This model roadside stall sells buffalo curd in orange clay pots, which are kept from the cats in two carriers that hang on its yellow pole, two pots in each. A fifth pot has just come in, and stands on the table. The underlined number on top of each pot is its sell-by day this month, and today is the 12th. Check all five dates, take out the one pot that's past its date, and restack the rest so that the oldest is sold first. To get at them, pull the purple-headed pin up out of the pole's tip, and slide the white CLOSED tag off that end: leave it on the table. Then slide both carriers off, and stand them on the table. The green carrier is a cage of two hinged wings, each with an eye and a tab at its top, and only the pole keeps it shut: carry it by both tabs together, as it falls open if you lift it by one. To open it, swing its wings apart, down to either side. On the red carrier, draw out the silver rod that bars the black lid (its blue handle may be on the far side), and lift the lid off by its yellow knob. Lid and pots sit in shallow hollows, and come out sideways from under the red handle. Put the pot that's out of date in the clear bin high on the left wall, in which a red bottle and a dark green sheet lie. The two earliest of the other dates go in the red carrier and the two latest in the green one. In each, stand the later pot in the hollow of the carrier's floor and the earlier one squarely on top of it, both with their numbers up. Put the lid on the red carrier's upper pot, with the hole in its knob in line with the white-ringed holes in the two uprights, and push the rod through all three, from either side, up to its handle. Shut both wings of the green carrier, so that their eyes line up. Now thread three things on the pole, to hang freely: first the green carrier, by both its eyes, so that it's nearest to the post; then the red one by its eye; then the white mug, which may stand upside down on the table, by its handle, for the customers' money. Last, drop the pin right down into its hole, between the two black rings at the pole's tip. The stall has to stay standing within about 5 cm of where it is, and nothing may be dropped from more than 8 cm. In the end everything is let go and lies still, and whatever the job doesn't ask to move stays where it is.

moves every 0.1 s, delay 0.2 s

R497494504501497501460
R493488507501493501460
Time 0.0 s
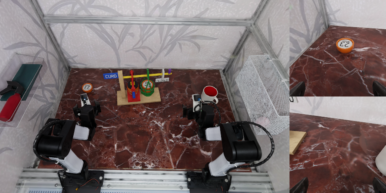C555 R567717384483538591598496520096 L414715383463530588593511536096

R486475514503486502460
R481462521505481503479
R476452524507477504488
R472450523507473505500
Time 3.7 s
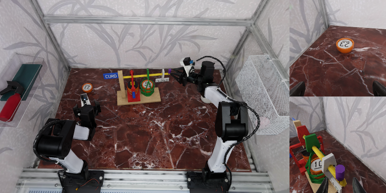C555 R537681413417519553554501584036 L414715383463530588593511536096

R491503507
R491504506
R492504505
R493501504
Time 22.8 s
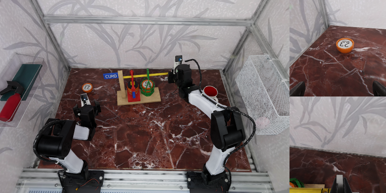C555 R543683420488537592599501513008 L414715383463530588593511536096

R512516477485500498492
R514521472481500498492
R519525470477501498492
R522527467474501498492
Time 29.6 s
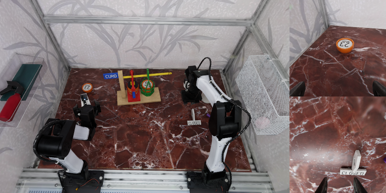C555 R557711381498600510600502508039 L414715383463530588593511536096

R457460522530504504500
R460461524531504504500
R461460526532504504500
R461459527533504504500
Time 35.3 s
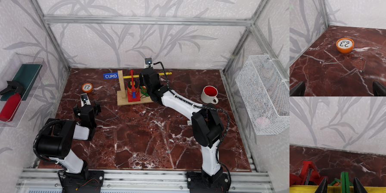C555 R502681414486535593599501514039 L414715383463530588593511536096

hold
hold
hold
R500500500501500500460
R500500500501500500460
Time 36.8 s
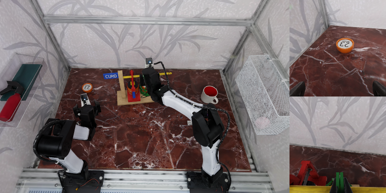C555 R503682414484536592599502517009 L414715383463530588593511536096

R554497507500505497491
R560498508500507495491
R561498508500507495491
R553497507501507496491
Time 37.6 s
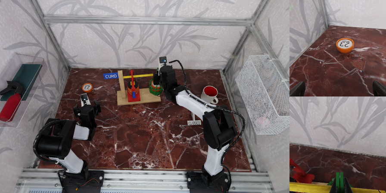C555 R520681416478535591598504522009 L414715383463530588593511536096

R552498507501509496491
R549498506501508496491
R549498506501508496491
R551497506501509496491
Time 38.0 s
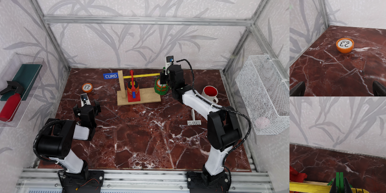C555 R528681417478536591597504522009 L414715383463530588593511536096

R552496503501509496491
R551496498501509496491
R547494492502507496491
R541493487501506496491
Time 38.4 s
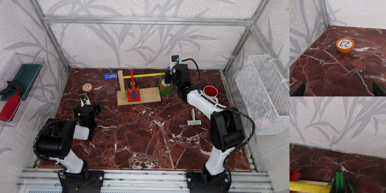C555 R536682418479536591598504521009 L414715383463530588593511536096

R532489481501503497491
R520470480506501500491
R511449478514501502491
R507439476517501504491
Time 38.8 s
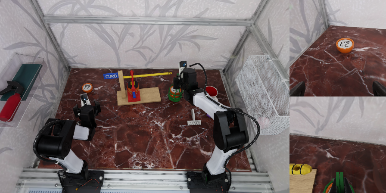C555 R549695413488550586599500514009 L414715383463530588593511536096

R503447468517505503491
R499455464516508503491
R496459468515509503491
R495460468515511505491
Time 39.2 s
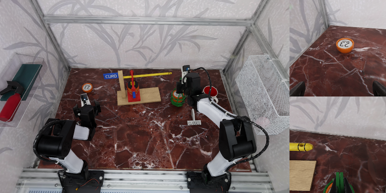C555 R550693403490549587599498513009 L414715383463530588593511536096

R498460468516514505491
R502461469516516505491
R503462467516517505491
R505464466516518506491
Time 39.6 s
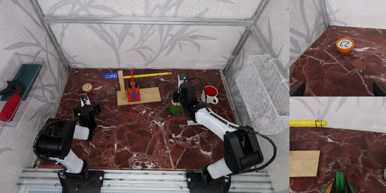C555 R545694390495549587600496508009 L414715383463530588593511536096

R507467467515518506491
R507470465513518506491
R508473464512520505491
R510476465511519505491
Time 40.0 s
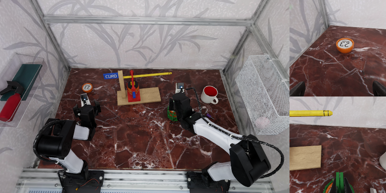C555 R542694379504545589600495498009 L414715383463530588593511536096

R511479463511520505491
R514482462510521505491
R514483463510521504491
R515486467510520504491
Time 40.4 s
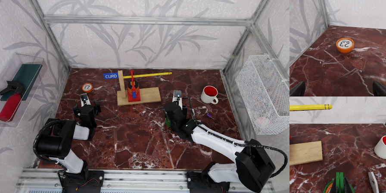C555 R539694368512544589599495489009 L414715383463530588593511536096

R518486473510519503491
R518485479510517503491
R516487483508514501491
R514490489507511500491
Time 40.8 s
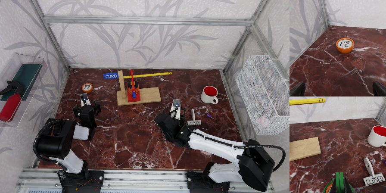C555 R538696358521542588597498478009 L414715383463530588593511536096

R512493494507509499491
R511495496506507499491
R510498497505506498491
R510501497505505498491
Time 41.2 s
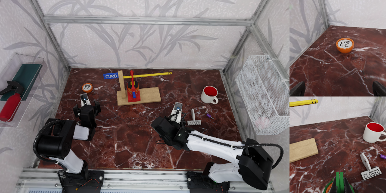C555 R539696356525540588596500472009 L414715383463530588593511536096

R510503496504505497491
R510504496503504497491
R510503496503503497491
R510503496502503497491
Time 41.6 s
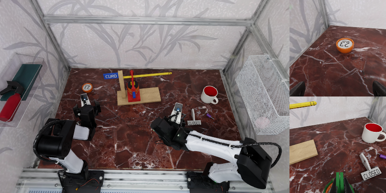C555 R539696356527538588595501470009 L414715383463530588593511536096

R509503496502503497491
R509503496501503497491
R509503496501502497491
R509503497501502497491
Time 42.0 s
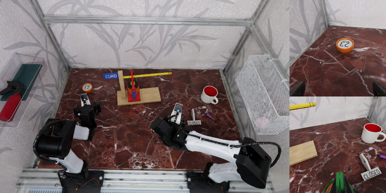C555 R540696356528537589595502469009 L414715383463530588593511536096

R508503497500502497491
R507503497499501497491
R506503498499501497491
R505503498498500497491
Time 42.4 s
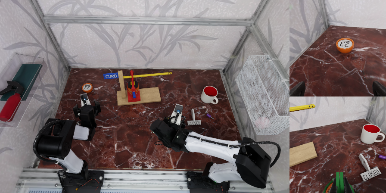C555 R540696355529535589595503468009 L414715383463530588593511536096

R504503498498500497491
R503502499498500497491
R503502499498500497491
R503502499498500497491
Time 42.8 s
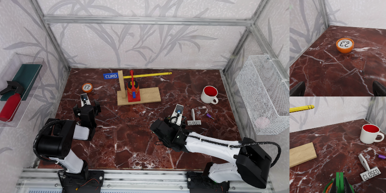C555 R540696355529535589595503468009 L414715383463530588593511536096

R502502499
R501502499
hold
hold
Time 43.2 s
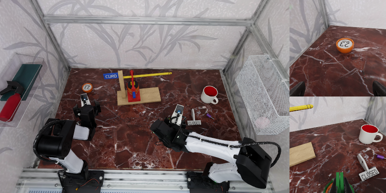C555 R541696355530535589595501468009 L414715383463530588593511536096

hold
hold
R498501501
hold
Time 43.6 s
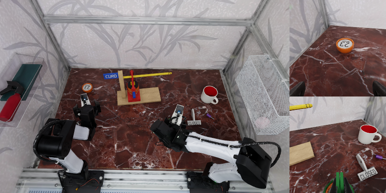C555 R541696354531535589595500467009 L414715383463530588593511536096

R498501501
R498501501
R498501501
R498501501500499501527
R498501501500499501527
R498500501500499501521
R495493502504500504500
R495491502505500505500
R496491502505501505500
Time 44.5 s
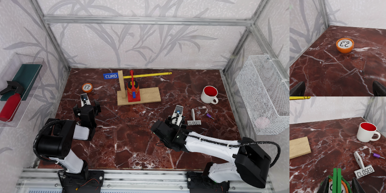C555 R542699354531538587595494469034 L414715383463530588593511536096

R494485493504501504500
R493480484504501503500
R491466473503501502505
R492454466503502502505
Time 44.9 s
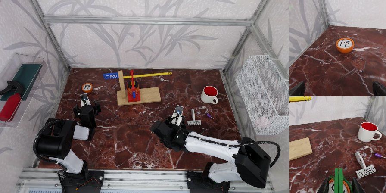C555 R540698353529538588595497470034 L414715383463530588593511536096

R491456483503501500500
R491465502502500497500
R491477516501499494500
R481483525501497495500
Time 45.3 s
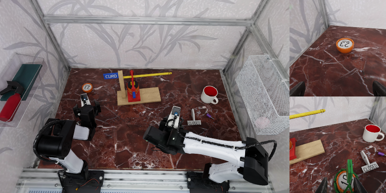C555 R533685347524538590596504473039 L414715383463530588593511536096

R471486529502494497500
R464489532501491499500
R468491526501492500500
R465489527501491501500
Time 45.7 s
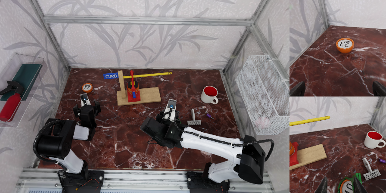C555 R528682354524536590597499475039 L414715383463530588593511536096

R463487529501491502500
R459487533501490502500
R466489527501492503500
R466489527501491503500
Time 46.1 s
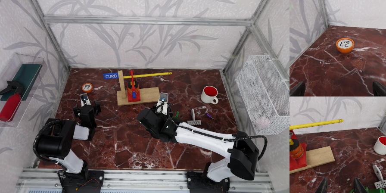C555 R519681363518536592598497482039 L414715383463530588593511536096

R464489528501490503500
R460487533502490503500
R466489527502491503500
R466489527501491503500
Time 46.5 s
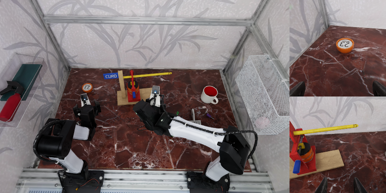C555 R511680372511536593599498489039 L414715383463530588593511536096

R465488528501490503500
R460486533502490503500
R467490526502491503500
R466491526501491502500
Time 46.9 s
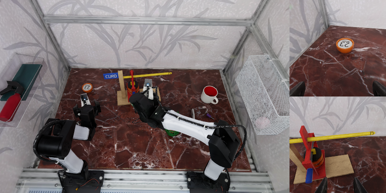C555 R502678380504536593600498496039 L414715383463530588593511536095

R466491526501491502500
R465488528501491503500
R469491525501492503500
R478494516501493502500
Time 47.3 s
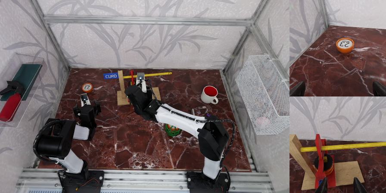C555 R493677389498536593600498503039 L414715383463530588593511536095

R481494513501494502500
R482494512501495502500
R481492514501495503500
R484494513501496502500
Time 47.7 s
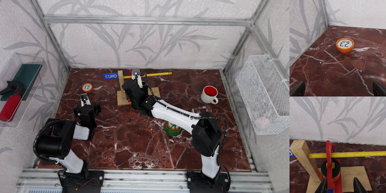C555 R488676393493536593600498508039 L414715383463530588593511536095

R486497511500496502500
R487498510500496501500
R487498509500496501500
R488498509500497501500
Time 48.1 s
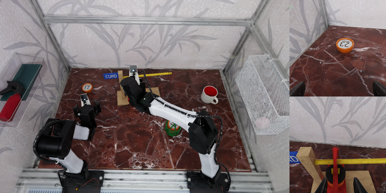C555 R485675396490536593599499511039 L414715383463530588593511536095

R490498508500497501500
R492498506
R494499505
R494498504
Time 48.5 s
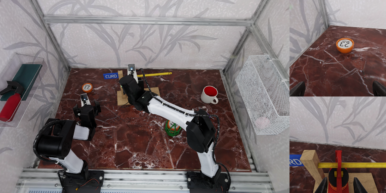C555 R483675397489536593599499512039 L414715383463530588593511536095

R494499504
R495499504
R496500503
R498499502
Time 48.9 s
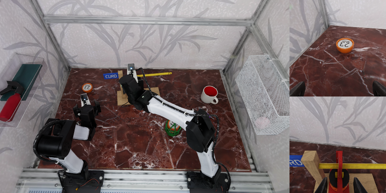C555 R482675398488536593599499513039 L414715383463530588593511536095

R498499501
R499498500
hold
hold
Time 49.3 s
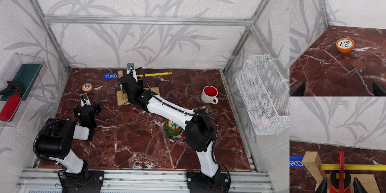C555 R482675398487536592599500514039 L414715383463530588593511536095

hold
R500502507
R501506514
R500508522
R499509524
R497506522
R496502513
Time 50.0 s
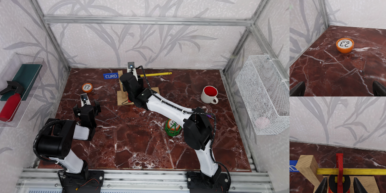C555 R483678404488537592599499513039 L414715383463530588593511536095

R496500509
R496499508
R496500510
R497501509
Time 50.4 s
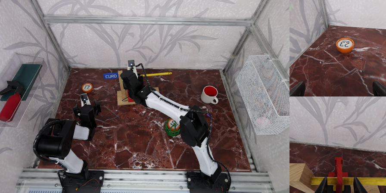C555 R482679408488537592599499514039 L414715383463530588593511536095

R498504507
R498505505
R498506505
R498505505
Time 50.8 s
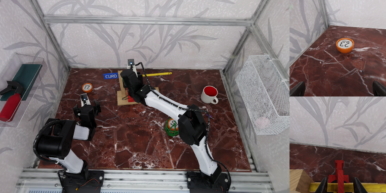C555 R481681410488537592599499514039 L414715383463530588593511536095

R499503504
R499502503
hold
hold
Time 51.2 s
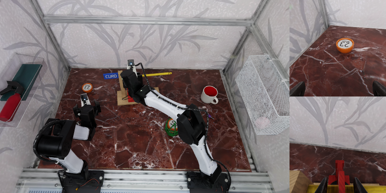C555 R481682411488537592599499514039 L414715383463530588593511536095

hold
hold
R500500501501500501460 L499498489498501499500
R500500500501500501460 L498497479497502497500
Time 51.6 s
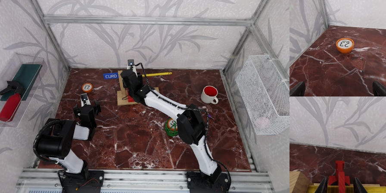C555 R481682411487536592599500514039 L414715383463530588593511536095

R500501500500500500482 L497495465495503495500
R499501499500500501493 L495496458494504493500
R499502499500500501493 L495501457492504493500
R499502499500500501493 L496508456489505492500
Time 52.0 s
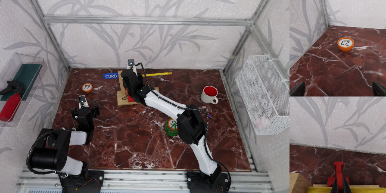C555 R481681412488535593599499513007 L413710375465530589594508534095

L499513454486506492500
L499516451484506491500
L502521461484506493500
R505499500 L503526460482506492500
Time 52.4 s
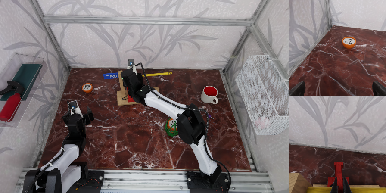C555 R481681412488535593599499513007 L410704362469532590595503531095

R511497501 L504527457481507492500
R511497501 L504521464485506493500
R519498503 L507513478490506496500
R528498504 L510514491491506497500
